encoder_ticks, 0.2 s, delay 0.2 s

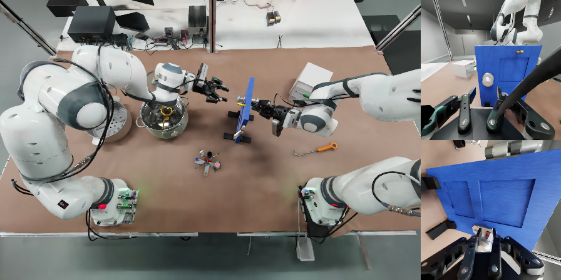R joints 28 -3 1 -159 147 129 97, 406 -194 195, 52 79 -32, 7 34 94, 28. L joints -37 34 0 -104 -97 119 136, 463 -57 205, -20 -94 -28, -98 21 0, 56. Camera -51 22 935, 35 1 -94, 0 -100 -1
2363,2016,2063,242,3722,3510,3148,28,1630,2434,2046,866,940,3401,3598,56

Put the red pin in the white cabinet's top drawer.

2369,2026,2068,252,3735,3514,3144,27,1630,2434,2046,866,940,3401,3598,56
